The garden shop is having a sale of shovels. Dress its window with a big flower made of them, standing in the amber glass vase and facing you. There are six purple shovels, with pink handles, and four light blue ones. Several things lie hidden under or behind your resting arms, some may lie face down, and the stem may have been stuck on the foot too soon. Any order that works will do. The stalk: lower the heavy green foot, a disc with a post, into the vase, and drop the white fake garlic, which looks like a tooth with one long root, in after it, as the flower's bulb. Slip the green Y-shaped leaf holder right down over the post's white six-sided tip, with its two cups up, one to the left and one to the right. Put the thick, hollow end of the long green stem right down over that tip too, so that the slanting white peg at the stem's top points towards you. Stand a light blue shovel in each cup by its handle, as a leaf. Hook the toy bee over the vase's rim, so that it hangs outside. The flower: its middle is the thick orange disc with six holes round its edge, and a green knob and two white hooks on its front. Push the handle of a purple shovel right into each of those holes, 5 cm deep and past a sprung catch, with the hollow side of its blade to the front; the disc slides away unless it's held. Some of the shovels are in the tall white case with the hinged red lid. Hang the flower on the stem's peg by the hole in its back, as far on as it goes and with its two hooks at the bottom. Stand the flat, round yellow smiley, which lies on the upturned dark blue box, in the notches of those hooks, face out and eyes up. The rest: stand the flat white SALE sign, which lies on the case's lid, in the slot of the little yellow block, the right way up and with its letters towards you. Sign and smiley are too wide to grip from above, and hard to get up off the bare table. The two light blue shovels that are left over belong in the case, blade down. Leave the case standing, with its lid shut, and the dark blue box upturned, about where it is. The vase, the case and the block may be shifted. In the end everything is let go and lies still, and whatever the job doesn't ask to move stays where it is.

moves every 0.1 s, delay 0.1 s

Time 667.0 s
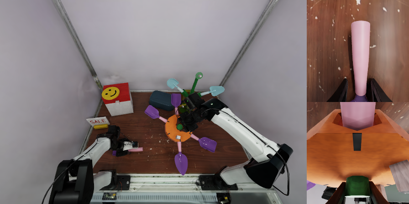C550 R538647327460592503556527422032 L460699309546589509509505401030

L500499500500501499481
L500499500500501499483
L500499500500501500483
L500499500500501500483
hold
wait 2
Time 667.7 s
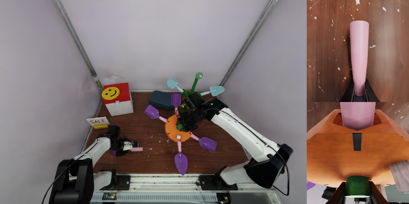C550 R538647327460592504556527422032 L460699309546589508509505400018

hold
hold
L501486500
L501473500
L504468502500497504490
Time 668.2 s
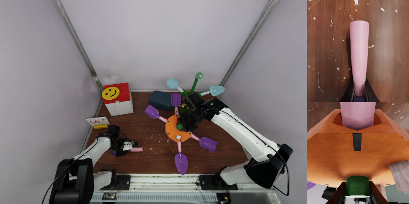C550 R538647327460592504556527422032 L460697309546589507508504400018

L508470501499496507490
L521474498498489515490
L528475498499482521490
L539466500508472519490
L541457504516462514490
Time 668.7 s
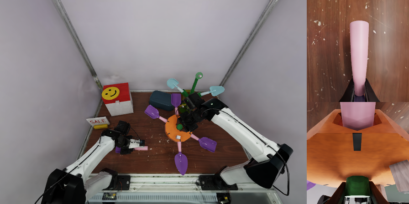C550 R538647327460592504556527422032 L469687308536593506504505400018

L542450501521457502490
L542445500523455493490
L534450501520459486490
L528455504517463483490
L525467516512471485490
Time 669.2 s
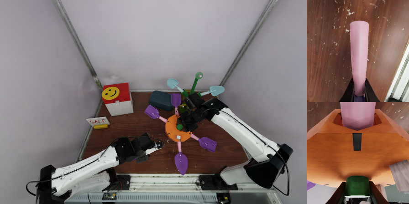C550 R538647327460592504556527422032 L490669301525591533532525409018

L527475524509478489490
L522482523507485492490
L516487518507490493490
L509487513507493492490
L508486511507495492490
